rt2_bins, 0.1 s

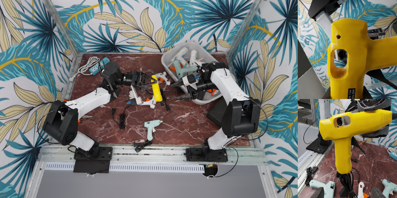R 233 -113 277, -17 96 -21, 97 20 15, 62. L 240 -19 341, -19 -98 8, 33 -13 -93, 33. Camera -167 -9 928, 49 2 -87, 2 -100 -2

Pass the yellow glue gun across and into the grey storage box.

0 126 134 125 127 129 128 83 128 128 128 128 128 128 255
